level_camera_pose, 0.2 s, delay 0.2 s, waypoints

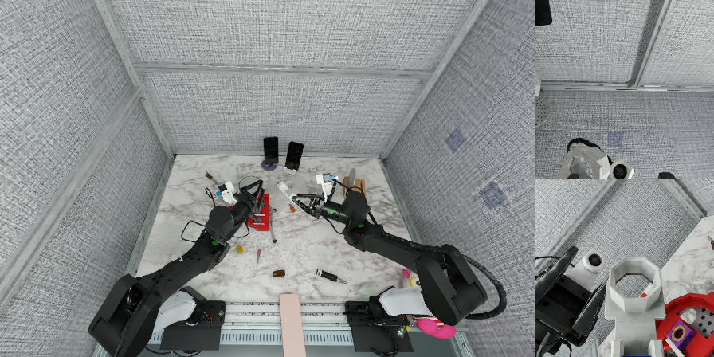R 112 629 408, -93 0 37, 26 73 64, 25. L -10 591 424, 57 -11 81, -11 -99 -6, 43. Camera 882, 2 79 62, 100 -2 0
R528657352407500537526573564025 L497648356557489581489401494043

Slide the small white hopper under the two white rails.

R529664351404511525527557577000 L495652357559504580491401512042
